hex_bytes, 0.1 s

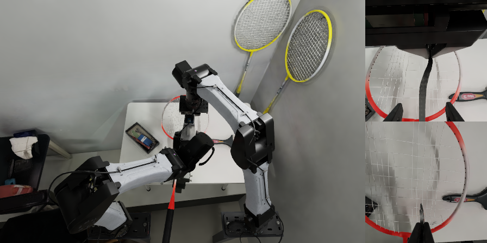R 59 705 475, 3 99 15, 100 -2 -6, 6. L 44 718 398, 8 51 85, 100 -2 -8, 52. Camera 859, 2 85 53, 100 -3 0

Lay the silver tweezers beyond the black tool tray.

800800800800800800FBA7FC7FC8078008008008A5
